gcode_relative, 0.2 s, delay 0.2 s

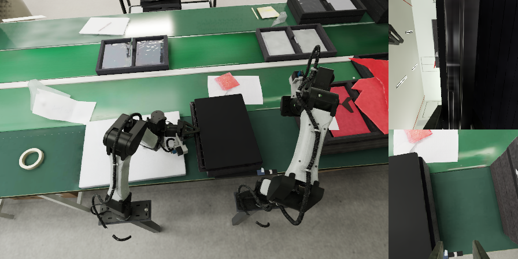R 262 -374 291, 53 -6 -85, -11 -99 0, 30. L 301 -46 93, -11 -99 -6, 0 6 -100, 23. Camera -171 -12 967, 48 -2 -87, -8 -100 -2

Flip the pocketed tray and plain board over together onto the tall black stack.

T1 G91 G1 X0.0 Y0.0 Z0.0 A0.0 B0.0 C0.0 S29.6
T2 G91 G1 X-0.2 Y5.3 Z0.3 A0.0 B0.0 C0.0 S0.0
